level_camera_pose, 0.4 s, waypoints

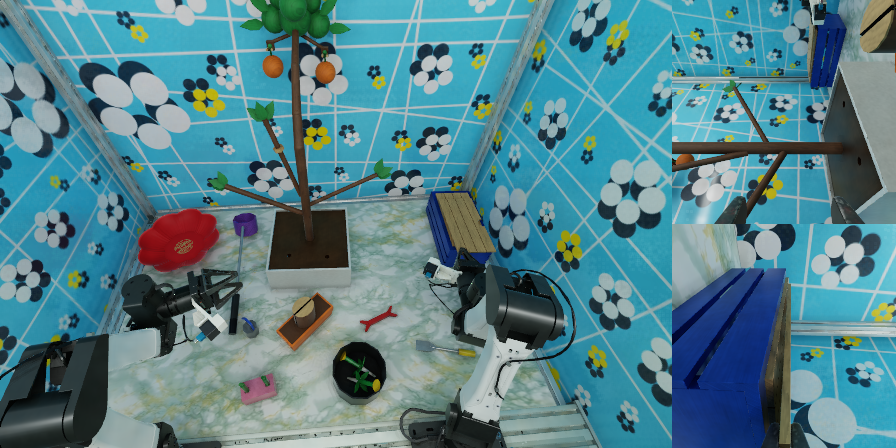R 357 731 516, 12 6 99, 0 -100 6, 5. L -241 638 371, 91 0 41, 0 100 0, 45. Camera 839, -1 76 65, 100 1 0
R589683379512506599500400506005 L440659343591500541500600500045

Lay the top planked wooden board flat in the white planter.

R590682379511506599501400506000 L440659343591500541500600500046
